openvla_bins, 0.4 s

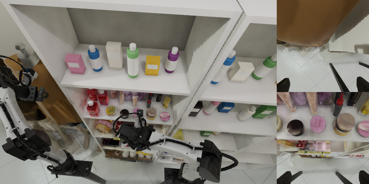R 6 186 827, 4 -14 99, 100 4 -3, 94. L -508 13 769, 4 11 99, 100 7 -5, 94. Camera 1315, 2 -57 -82

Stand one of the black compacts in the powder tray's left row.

119 129 132 131 129 128 255 128 128 128 128 128 128 255
